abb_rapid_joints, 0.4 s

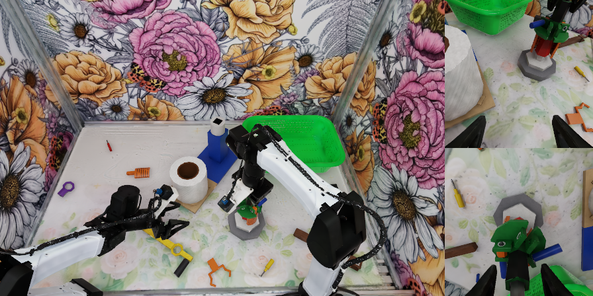R joints 31 99 95 -86 -2 -100, 260 -140 174, -2 2 -100, 75 66 0, 49. L joints -27 71 25 13 36 11, 240 68 112, 33 -83 -44, -88 -44 16, 73. Camera -145 -50 876, 65 -1 -76, -2 -100 0
T_ROB_R: MoveAbsJ [31.2,99.1,95.1,-86.4,-1.7,-99.8], vmax, fine, tool0;
T_ROB_R: g_MoveTo 49.0;
T_ROB_L: MoveAbsJ [-27.4,70.7,24.6,12.9,35.6,10.5], vmax, fine, tool0;
T_ROB_L: g_MoveTo 72.9;

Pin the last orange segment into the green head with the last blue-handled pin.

T_ROB_R: g_MoveTo 50.2;
T_ROB_L: MoveAbsJ [-22.0,67.9,33.4,-7.4,34.1,-2.1], vmax, fine, tool0;
T_ROB_L: g_MoveTo 73.7;
